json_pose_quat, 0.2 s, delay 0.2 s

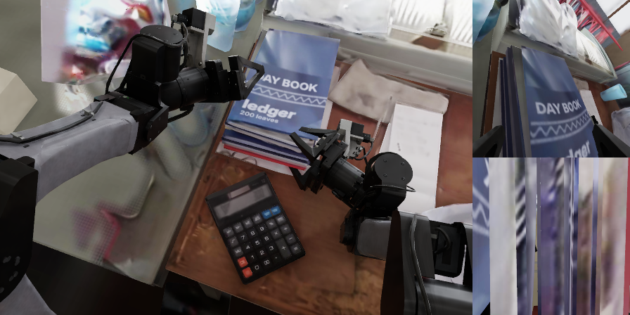R 456 -6 62, 35 93 -5, -10 -2 -100, 78. L 515 120 144, 77 -49 -40, -16 -76 63, 92. Camera 112 -23 697, 40 15 -90, 34 -94 0
{"right": {"position": [0.456, -0.006, 0.062], "rotation": [0.683, -0.706, 0.160, -0.095], "gripper": 0.078}, "left": {"position": [0.515, 0.120, 0.144], "rotation": [0.339, 0.831, 0.080, 0.433], "gripper": 0.092}}

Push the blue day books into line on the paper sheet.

{"right": {"rotation": [0.682, -0.707, 0.159, -0.096], "gripper": 0.069}, "left": {"position": [0.466, 0.132, 0.056], "rotation": [0.304, 0.874, 0.144, 0.350]}}
